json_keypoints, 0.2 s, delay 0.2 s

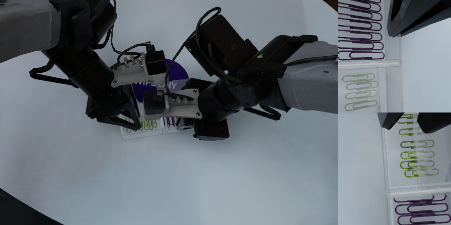R 232 -16 35, -4 49 -87, 100 6 -2, 4. L 242 71 55, -38 -51 -77, -87 -8 48, 27. Camera 55 18 567, 36 -2 -93, -4 -100 0
{"right": {"points": [237.5, -74.3, 139.6, 220.1, -16.6, 35.1, 244.4, -15.2, 34.6]}, "left": {"points": [288.0, 132.4, 147.5, 221.6, 69.6, 66.2, 262.5, 73.1, 43.6]}}

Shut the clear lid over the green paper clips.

{"right": {"points": [237.3, -74.4, 139.5, 220.9, -16.5, 35.0, 243.7, -15.3, 34.7]}, "left": {"points": [291.3, 129.7, 141.9, 228.0, 66.9, 58.4, 269.1, 70.0, 37.7]}}
